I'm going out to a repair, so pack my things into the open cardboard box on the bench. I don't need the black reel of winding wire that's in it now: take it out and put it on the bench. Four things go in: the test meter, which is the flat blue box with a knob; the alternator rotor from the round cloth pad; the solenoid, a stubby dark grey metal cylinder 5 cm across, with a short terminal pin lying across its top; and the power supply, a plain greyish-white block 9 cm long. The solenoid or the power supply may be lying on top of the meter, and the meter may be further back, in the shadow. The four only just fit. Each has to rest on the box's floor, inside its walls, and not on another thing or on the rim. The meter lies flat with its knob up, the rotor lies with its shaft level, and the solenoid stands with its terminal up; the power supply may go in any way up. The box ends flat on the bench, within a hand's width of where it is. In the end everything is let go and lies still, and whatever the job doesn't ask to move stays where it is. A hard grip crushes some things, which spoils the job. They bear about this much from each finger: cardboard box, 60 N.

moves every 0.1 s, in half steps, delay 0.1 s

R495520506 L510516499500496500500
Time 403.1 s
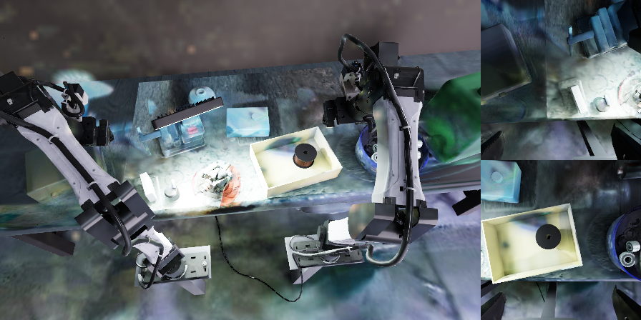C558 R563638370498590544600499507092 L398641353498588548600498508092

R493540513496500500500 L523534496500494500500
R486576521492500499500 L545562491502486500500
R477598530492500499500 L566574487506480501500
R473620531488502501500 L581586480506472501491
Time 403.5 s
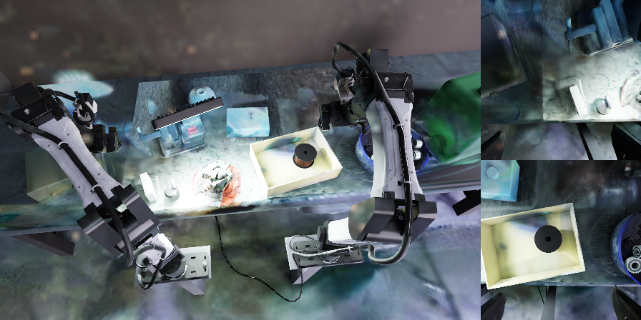C558 R561647374497591542600499508092 L402651353497588547600498509092

R473628531488504501500 L583598479504466498491
R472636535486506501500 L581608478502462496488
R472640535484506498500 L573612477500460496493
R475636532484506498500 L571612479500458496492
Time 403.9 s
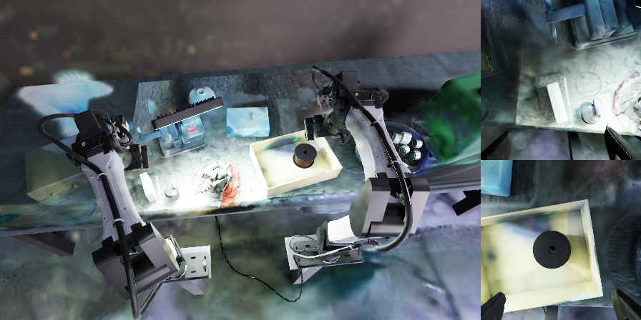C558 R556669381497593537600500509092 L417669351492587548598499518078

R477630528486506499500 L566610481502456498495
R486604515490504499500 L560606482504458500500
R494582501494504499500 L550602481504458500500
R498544496 L524582486504466502500
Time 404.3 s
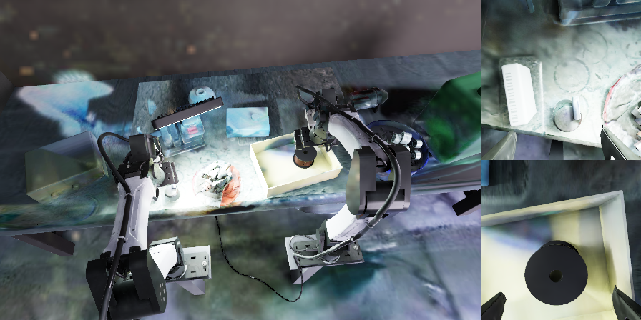C558 R553690386497595531600500509092 L432690349488588546596498529072

R498518496 L499562492506472503500
R498506500 L488530499506480503500
R498502502 L492514497502488502500
R498504502 L496502502502492502500
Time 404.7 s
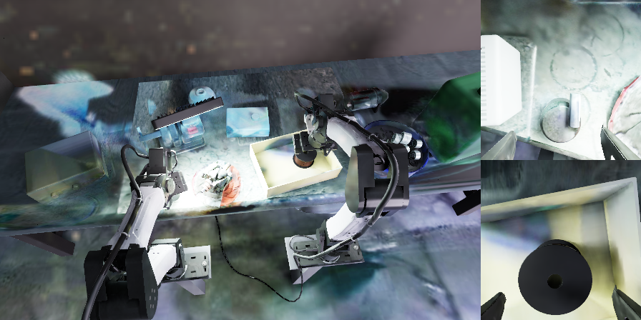C558 R553693385498595531600500508092 L434700347482587545592498539072

R498504502 L498498504504494502500
R498504502 L498498504
R498504502 L498498504
R498504502
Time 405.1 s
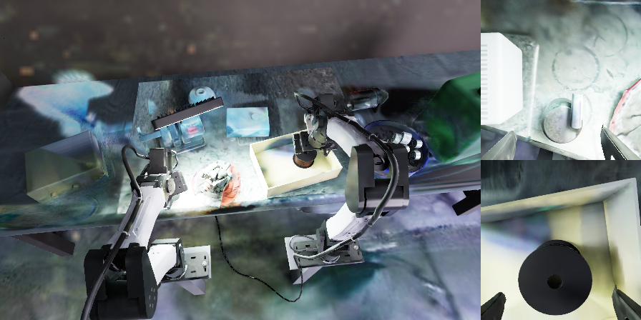C558 R553693385498595531600500508092 L434701347481587545591498541072

R498502500
hold
hold
hold
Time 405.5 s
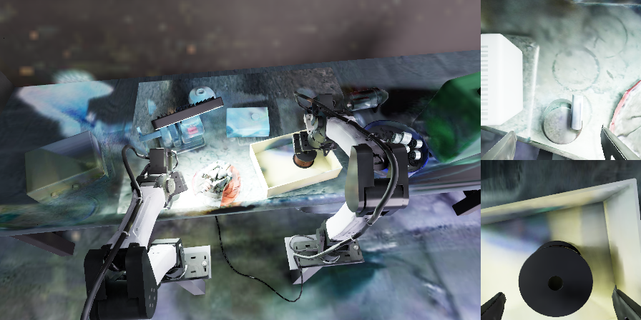C558 R553694385498595531600500507092 L433701347481587545591498541072

hold
hold
hold
R496516500 L502516502
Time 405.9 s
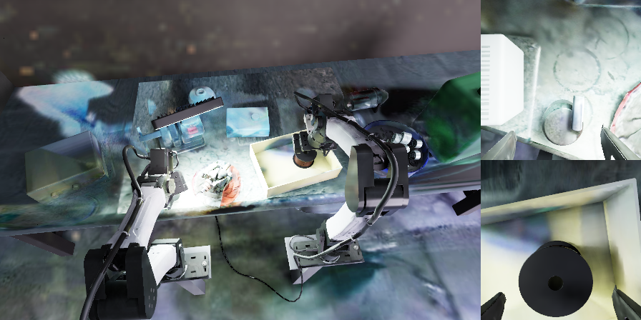C558 R553694385498595531600500507092 L433701347480587545591499542072

R492532501 L504536504502502498500
R492544499 L504552500
R496546498498500498500 L504562496496504500500
R498538498 L505552494
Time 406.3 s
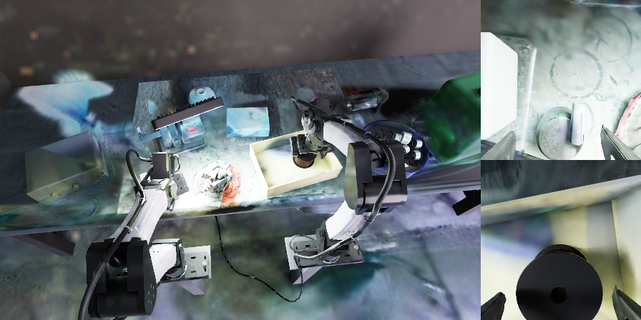C558 R552699386498595532600500508092 L433706349480585548591498542072

R500530498 L505544492
R502516498498500500460 L504524496496502500460
R502508498500500500460 L504512496496502500460
R500502500500500500460 L502506498498502500460
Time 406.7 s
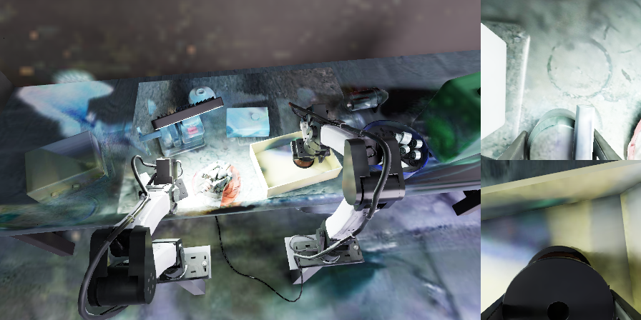C558 R552703385499595531600498508080 L434712349480586548591498542050

R498502500500500500460 L500504498498502498460
R500502500500500502460 L500504498498502498460
L502504498498502500460
R497432530518500502490 L502504498
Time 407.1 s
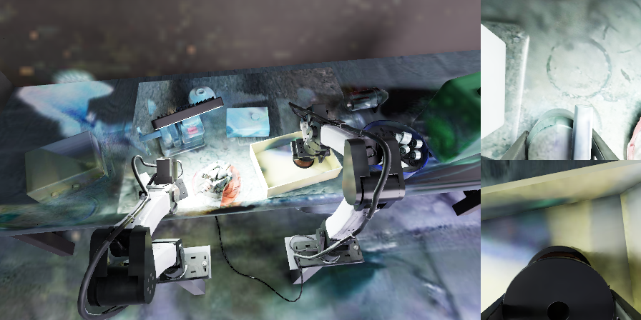C558 R552703385499595531600498508081 L434712349480586548591498542048

R494362560538500504490 L500504498
R505316567538508504490 L500458518510500501490
R517272582542514504490 L500410538520500504490
R557264613548522503490 L530372539522502502490
R591280626548528501490 L561336553528504501490
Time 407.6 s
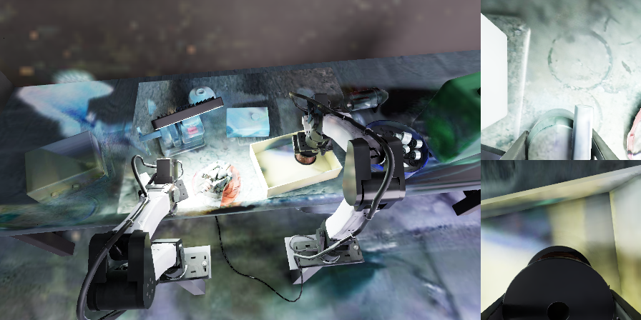C558 R552692386500597526600499505081 L435710347480587545591500541048

R634338623540532500490 L589324552528504499490
R653398615528530499490 L600328543526500497490
R646464608518524500490 L614354544525496495490
R632496606516520498490 L625378551523494494490
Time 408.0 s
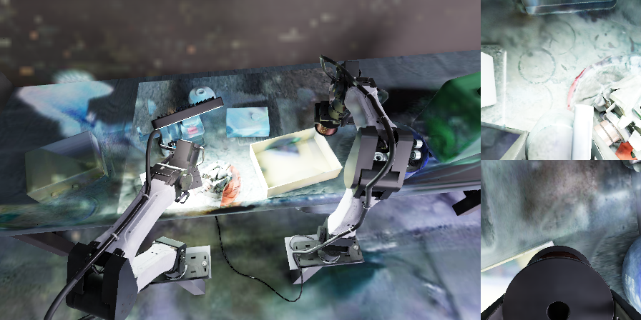C558 R573678403506594534599499485081 L451689350485585550595499530048

R594512602523514496490 L634414564517494494490
R568514598529510495490 L637438573515494494490
R540496575529506495490 L638456583515494495490
R529486553527502495490 L640464587513496495490
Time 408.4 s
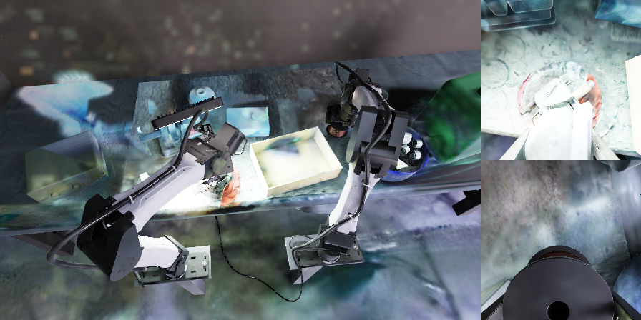C558 R586696414509595530597498477081 L476681358488585552597498525048

R523474535523502496490 L639466591513498495490
R519470528520502498490 L639464595513500495490
R518468522516502498490 L639462597510500497490
R518468520514502497490 L638462599510502497490
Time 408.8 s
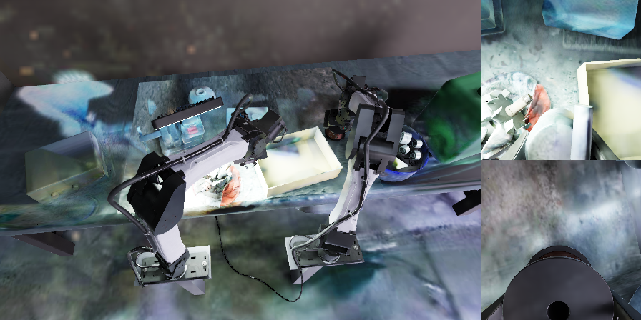C558 R587703416509595531597498476081 L500682370489586551597499523048

R517476512510502499514 L636460601511502495490
R514494503504502500512 L634458601513502495490
R514470503504502500510 L602480577511502493490
R512446499 L575506554511502493490
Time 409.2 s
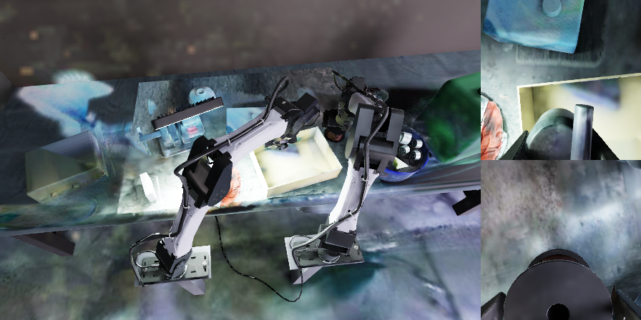C558 R587704416509594532597498476091 L523683385490586550598500520048

R518408484504512496500 L533510526506500497490
R527368477513520489500 L518502518508498497490
R542354442517528488500 L512480515511498495490
R557354419521534488500 L508470515511498495490
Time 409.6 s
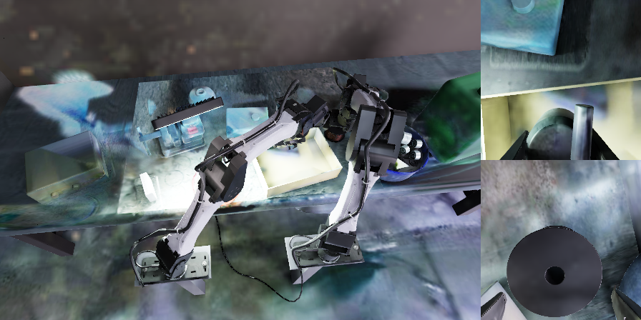C558 R587697410511596526596497473091 L529689388490587549598500519048

R568382389515536494500 L503472512508500497490
R570410373508536499500 L503472512508498497490
R566422370508534501500 L501472512508498497490
R562420372510532501500 L501472512508500497490
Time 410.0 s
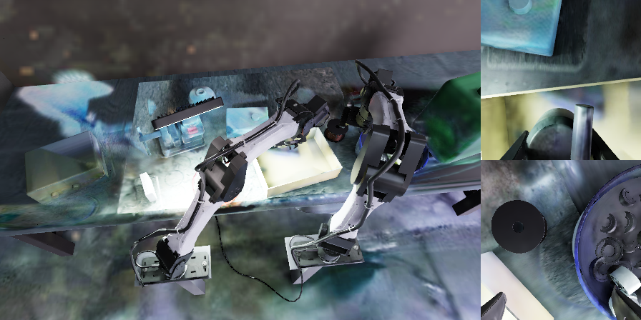C558 R596679393519594529590496456091 L529689388491586550598499520048

R555418377510530501500 L501472512508500497490
R549418382512526501500 L501472512508500497490
R536434409510520499500 L501474512508500497490
R525448432510512499500 L499474512508500499490
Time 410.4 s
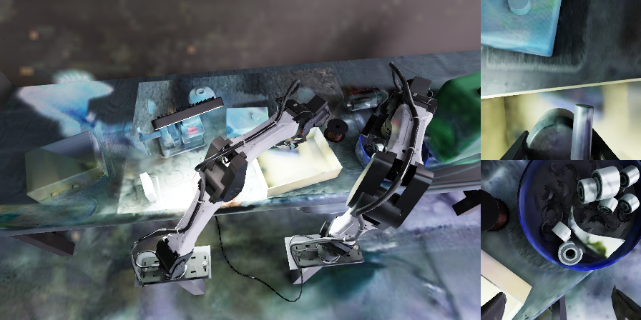C558 R606668372524593527579497439091 L530689388491586550598499520048

R510468463508504501500 L499474510508500499490
R504478482506500501500 L497474510506500499490
R499482492506496501500 L497474510506500499490
R499484494506498501500 L499474510506500499490
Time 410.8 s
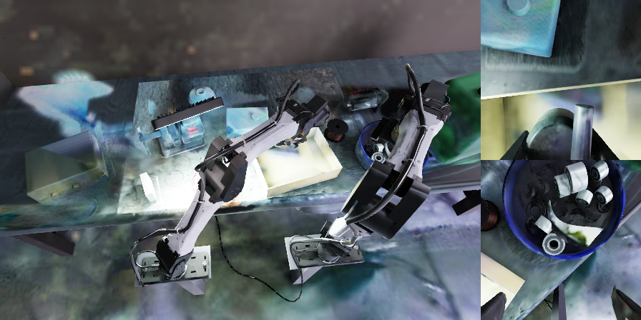C558 R609664367526593527576498435091 L530689388492586550598498520048

R499484494 L499474510506500499490
R499484494 L499472510508500499490
R499484492 L499472510508500499490
R499484492 L497474510506500499490
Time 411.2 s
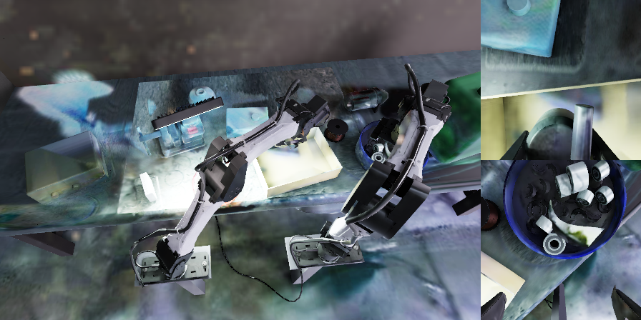C558 R609664367525593528577498436091 L530689388492586550598498520048

R499486494 L497474510506500499490
R499488494 L499474510506500499490
R501488494 L497474510506500499490
R501488494 L499474510508500499490
R500488496 L499474510506500499490
R500488496 L497474510506500499490
R500488496 L499474510506500499490
R500488496 L499474510506500499490
R500488496 L499472510508500499490
R500488496 L499472510508500499490
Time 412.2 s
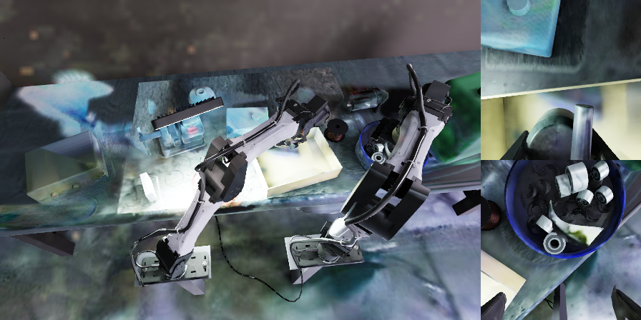C558 R609664366525593528577499436091 L530689388492586550598498520048

R500490498 L497474510506500499490
R500492500 L497474510506500499490
R500496500 L499474510506500499490
R502496500 L499474510506500499490
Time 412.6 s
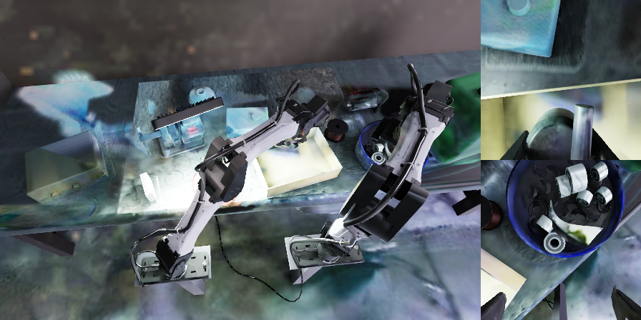C558 R609663366525592529577500436091 L530689388492586550598498520048

R502496500 L499474510508500499490
R502496500 L499472510508500499490
R500496500 L497474510506500499490
R502496500 L497492508506498499490
R502496500 L497510506506496499490
R500496502 L497530506504496500490
R500496502 L497534506506496499490
R500496502 L501538508506498499490
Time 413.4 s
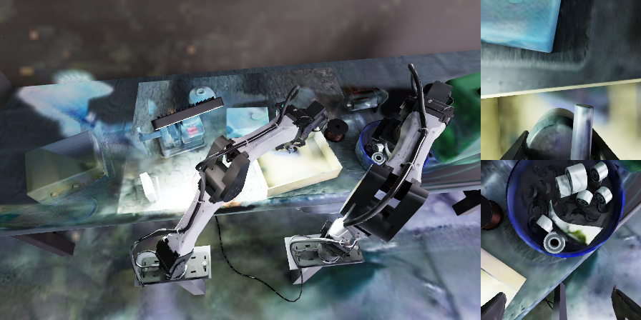C558 R609663366525592529577500436091 L530695388491586549598499521048

R500496502 L499544506
R500496502 L501534508506498499490
R500496502 L501532510506498499490
R500496502 L499526508
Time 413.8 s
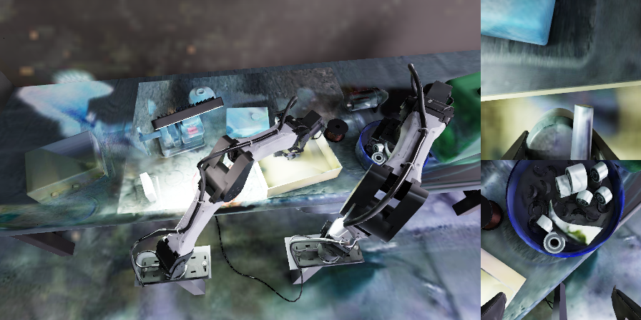C558 R609663366525592529577500436091 L530704388492586550598497521048

R500496502 L499520508
R500496500 L498526502500500504490
R502496502 L495536493493500505490
R502496502 L496526496496500504518
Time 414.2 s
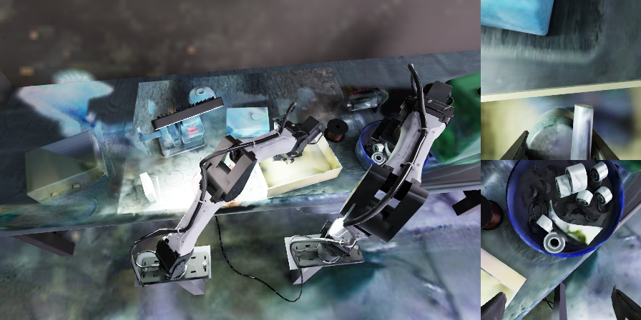C558 R609663366525592529577500436091 L529710388491587549598498521048

L498516498498500502518
L498516498498502504516
R502496502 L496516496
L498514498
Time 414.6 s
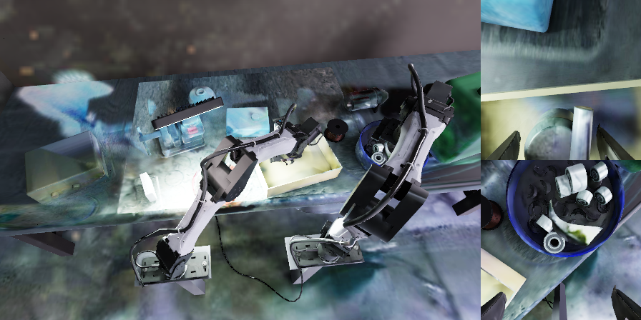C558 R609663366525592529577500436091 L529711388491587549598499521065

L496516498
L498484502498500502500
L500452504500500502500
L488410503506498501500
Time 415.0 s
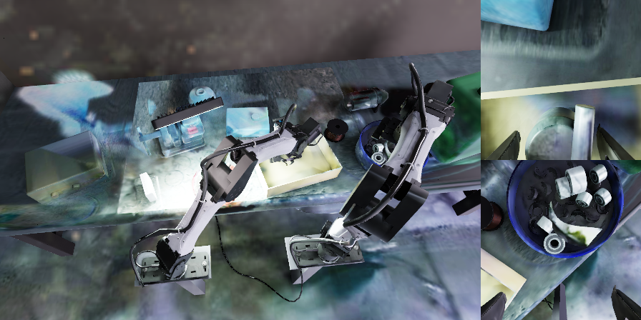C558 R609662366525592530577500436091 L529711387489587548598501521065

L483374508515496495500
L439368492522492498500
L400360479530488499500
L363382465532484503500
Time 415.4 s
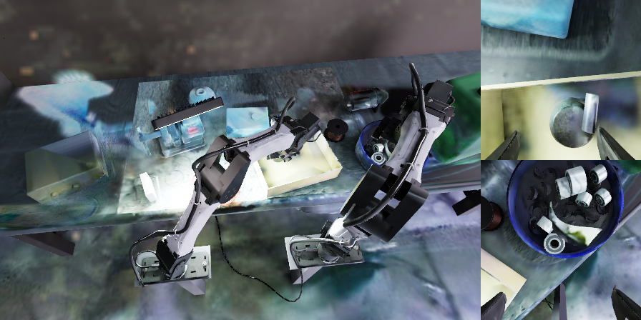C558 R609662366525592530577500436091 L523699384487586550597502522065

L349414460529482507500
L338444457523482508500
L334458456521482508500
L334464454519486506500
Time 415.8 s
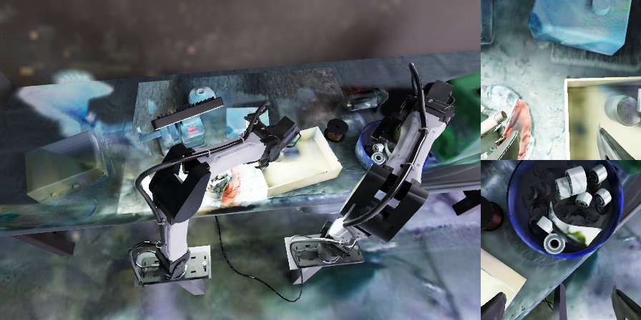C558 R609662366525592530577500436091 L500688375482578560596500529065

L336468453517490506500
L336480453514494505495
L338492451511496507495
L340508453505500507500
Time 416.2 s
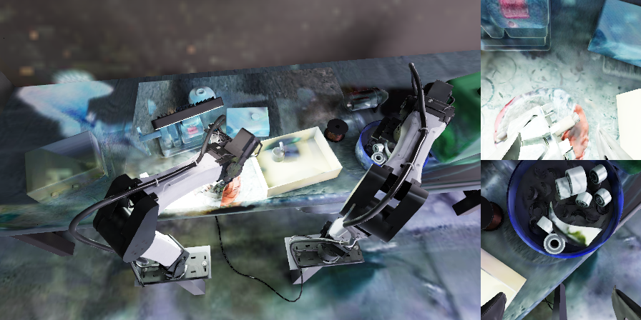C558 R609662366525592530577500436091 L474684366478572566593495537062

L346522454499504506500
L352536458491508505500
L359544461485514505500
L364542472478518502495
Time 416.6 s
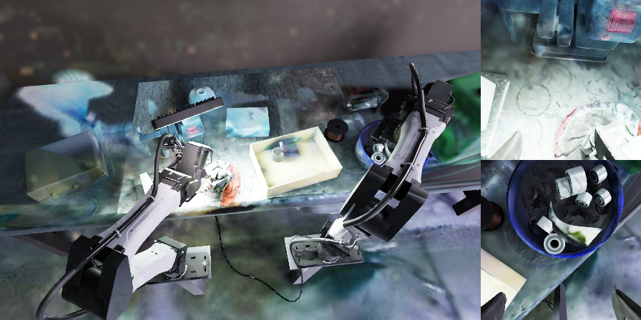C558 R609662366525592530577500436091 L445688359472569567589493545061

L370538478472522499495
L378526491470524495500
L385518500471524491500
L434518515485526492500
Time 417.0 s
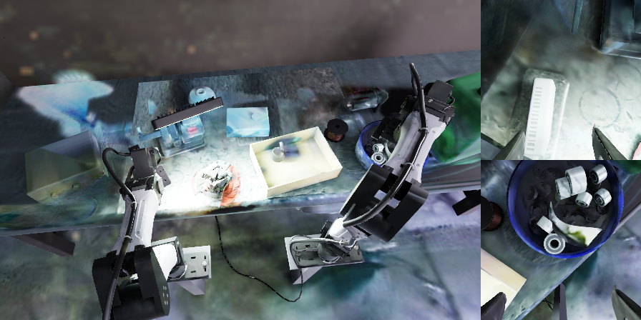C558 R609662366525592530577500436091 L418695352469579552586499552057

L475526524498526496500
L504520519502522498500
L508518503498514496500
L506508501498510498500
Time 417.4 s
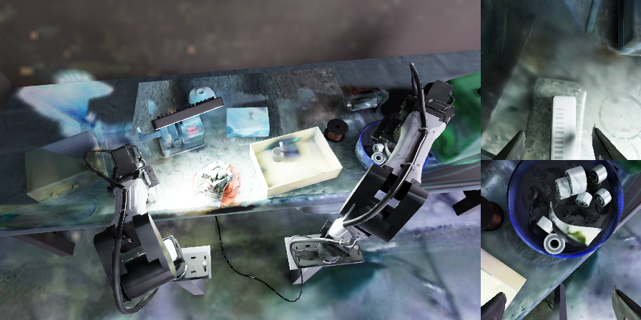C558 R609662366525592530577500436091 L412699354474582552589499545057

L502504502500508498500
L502504500500506498500
L502504500
hold
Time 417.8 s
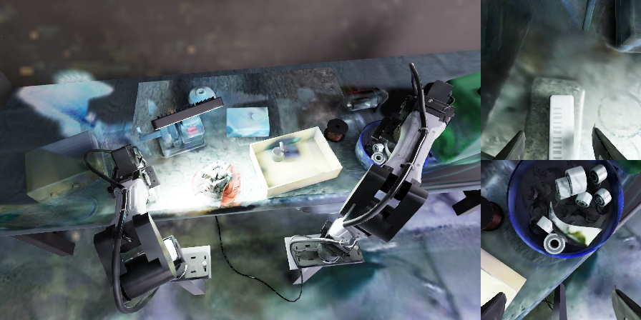C558 R609662366525592530577500436091 L412699354475582552590500543057

hold
hold
L502518502500506496500
L502534502501506494500
L504548498499506494500
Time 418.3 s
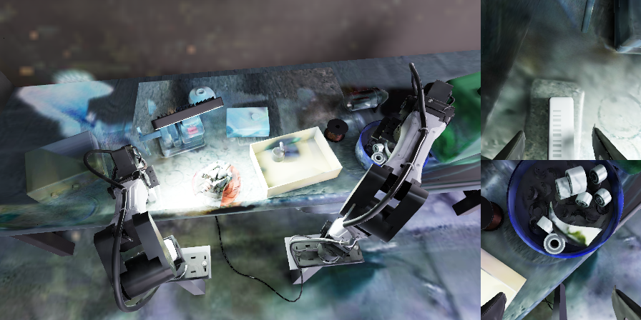C558 R609662366525592530577500436091 L412700355476581554591499542057

L504550496499504494500
L504542496
L504536496
L502522496498502498460
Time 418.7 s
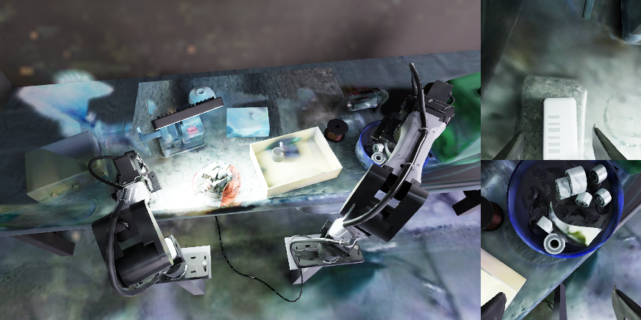C558 R609662366525592530577500436091 L412708355478581554591497541057

L502512496498502498460
L500504498500502498464
L500502500500502500474
L500502498500502500474
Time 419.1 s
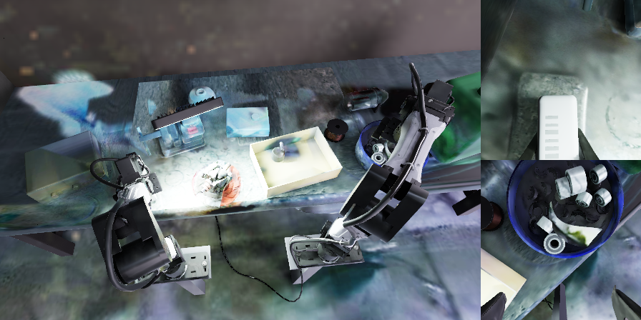C558 R609662366525592530577500436091 L412709355479582554591496541027

L500502498500502500474
L501464512506502503490
L501424524514500505490
L546402521515500506490
L586384525519500508490
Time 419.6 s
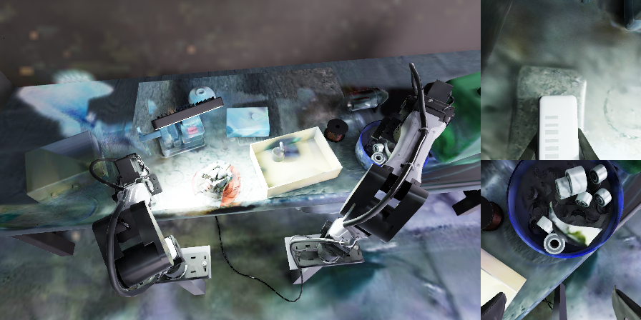C558 R609662366525592530577500436091 L415707353481583552592496540027

L619382517518496504490
L626386509516486502490
L622384509516478502490
L618380510518472502490
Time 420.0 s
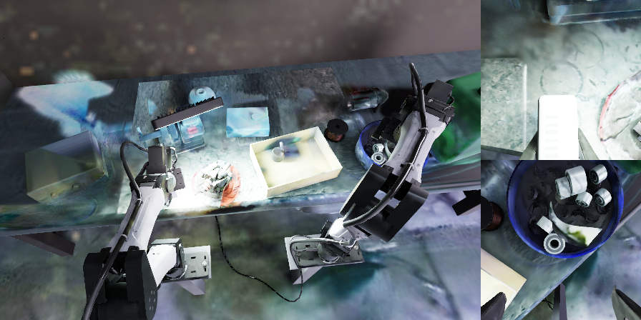C558 R609662366525592530577500436091 L438695352486584552596498529027

L617384518522470500490
L622394527522470498490
L631414538520472498490
L638430547521476496490
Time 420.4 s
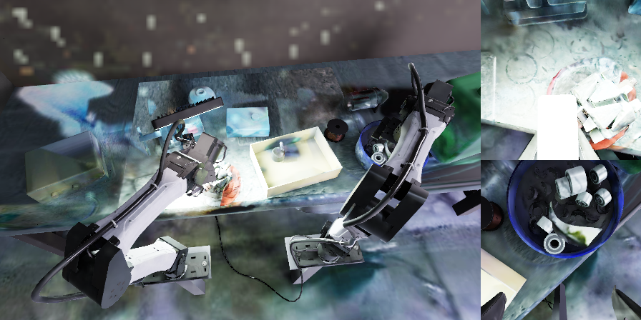C558 R609662366525592530577500436091 L462682351483584551596502529027

L645452555521482494490
L649468556519486494490
L651478556515490494490
L653484554513494495490
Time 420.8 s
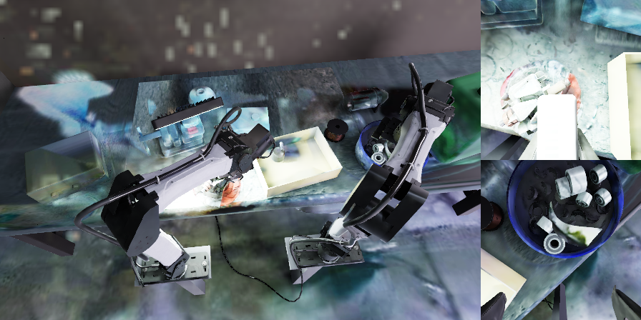C558 R609662366525592530577500436091 L488680358481583553595501532027

L658484551513496495490
L660482547513498495490
L662482545513500495490
L662482545513500495490
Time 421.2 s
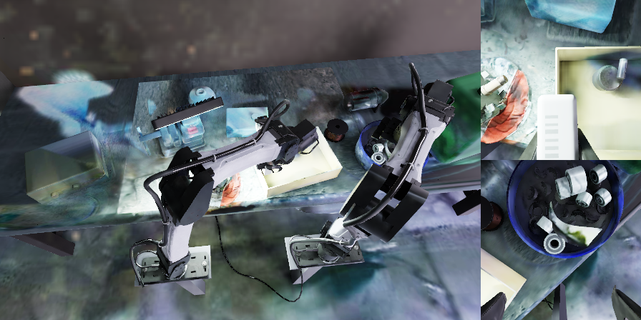C558 R609662366525592530577500436091 L515682366483583552595501530027

L633496536513500495490
L606508527515498495490
L555510514510496499490
L527506509512496499490
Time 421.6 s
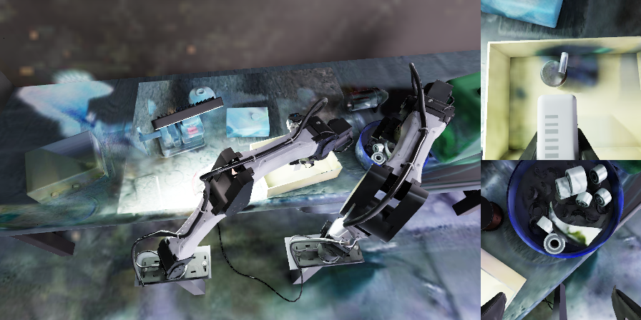C558 R609662366525592530577500436091 L537686370485583553596500528027

L508492505510496499490
L504484504510496499490
L504484504510498499490
L504484504510498501490
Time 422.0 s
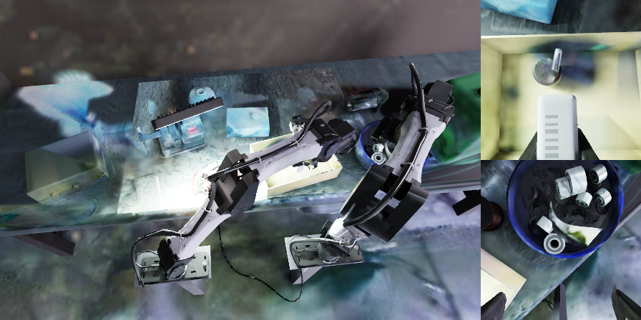C558 R609662366525592530577500436091 L538688371485583553596500529027

L502484504510498501490
L500484502510498501490
L500484502510498501490
L500484502510498501490
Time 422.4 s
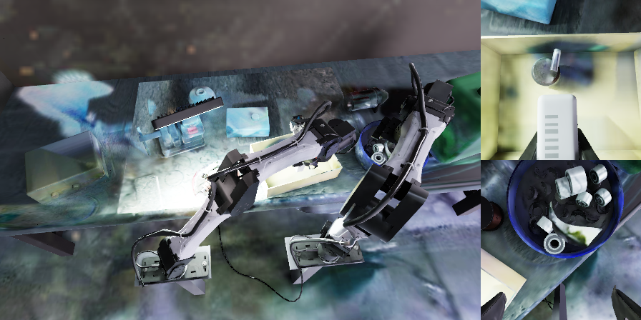C558 R609662366525592530577500436091 L539688371485583553596499529027

L500482502510498501490
L500482502510498501490
L500482502508498501490
L500484504508498501490
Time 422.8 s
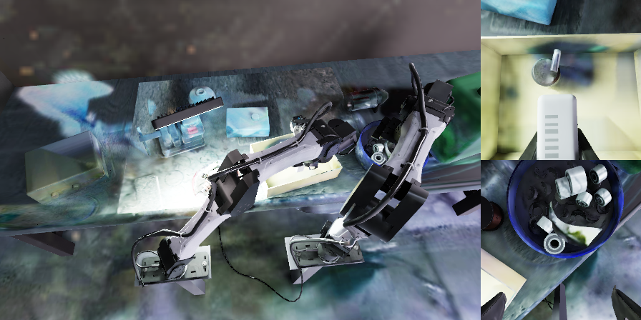C558 R609662366525592530577500436091 L539688371484583554596499529027

L500484504506498501490
L500484504506498501490
L502484502506500501490
L502484504506500501490
L500484502506500501490
L500484502506500501490
L500484502506500501490
L500484502506500501490
L500484502506500501490
L500486502
L500486502
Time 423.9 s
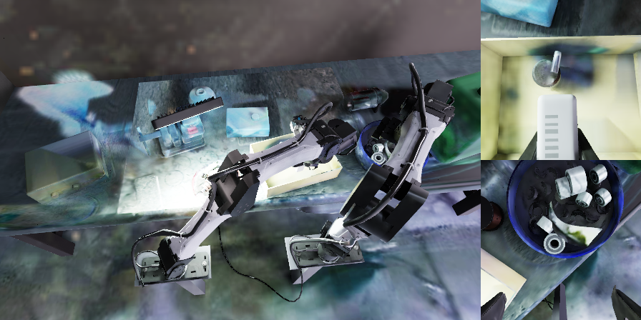C558 R609662366525592530577500436091 L539687371484582555596499529027

L500488502
L502488502
L506506501502500496490
L512524499505500494490
